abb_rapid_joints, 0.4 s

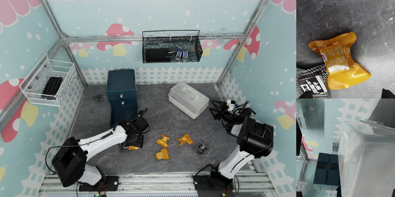R joints -31 106 41 53 -66 68, 413 -373 143, 81 58 -9, 4 -21 -98, 90. L joints -47 84 55 -54 -9 -37, 202 128 71, 19 1 -98, -14 -99 -4, 71. Camera -119 45 883, 63 0 -78, -1 -100 0
T_ROB_R: MoveAbsJ [-30.8,105.6,40.7,53.4,-66.3,68.3], vmax, fine, tool0;
T_ROB_R: g_MoveTo 90.0;
T_ROB_L: MoveAbsJ [-47.3,84.0,55.1,-53.8,-8.6,-36.8], vmax, fine, tool0;
T_ROB_L: g_MoveTo 70.9;

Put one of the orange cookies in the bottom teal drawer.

T_ROB_R: g_MoveTo 90.1;
T_ROB_L: MoveAbsJ [-47.6,83.2,57.5,-55.2,-13.2,-52.8], vmax, fine, tool0;
T_ROB_L: g_MoveTo 69.8;
